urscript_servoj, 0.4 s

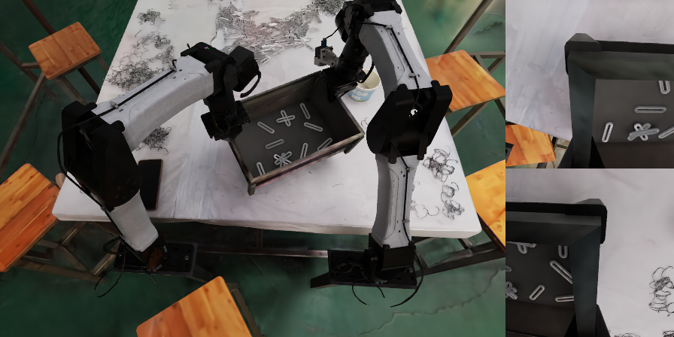R joints 10 134 138 -94 -6 -19, 433 -183 157, -2 11 -99, 48 -87 -11, 10. L joints -33 104 93 -77 -1 -61, 292 94 156, 4 -1 -100, 47 -88 3, 11. Camera -83 -5 728, 45 5 -89, 6 -100 -3
servoj([0.1767, 2.3378, 2.4071, -1.6440, -0.1103, -0.3238]) # right
rq_move(227) # right
servoj([-0.5755, 1.8100, 1.6190, -1.3395, -0.0109, -1.0663]) # left
rq_move(226) # left

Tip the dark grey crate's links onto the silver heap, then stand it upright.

servoj([0.1776, 2.3216, 2.3902, -1.6270, -0.1098, -0.3095]) # right
rq_move(255) # right
servoj([-0.5817, 1.8021, 1.6171, -1.3414, -0.0246, -1.0748]) # left
rq_move(255) # left
